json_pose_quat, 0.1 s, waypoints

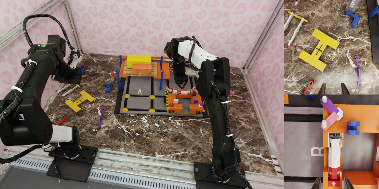R 403 -142 105, 4 -25 -97, -99 -13 -1, 30. L 240 342 208, 42 -1 -91, -1 -100 1, 20. Camera -278 -32 746, 67 10 -74, 15 -99 0
{"right": {"position": [0.403, -0.142, 0.105], "rotation": [0.082, 0.744, -0.655, 0.100], "gripper": 0.030}, "left": {"position": [0.240, 0.342, 0.208], "rotation": [0.004, 0.976, -0.005, 0.217], "gripper": 0.020}}

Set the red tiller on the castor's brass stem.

{"right": {"position": [0.403, -0.146, 0.106], "rotation": [0.087, 0.743, -0.655, 0.106], "gripper": 0.031}, "left": {"position": [0.240, 0.341, 0.208], "rotation": [0.005, 0.976, -0.001, 0.219], "gripper": 0.018}}
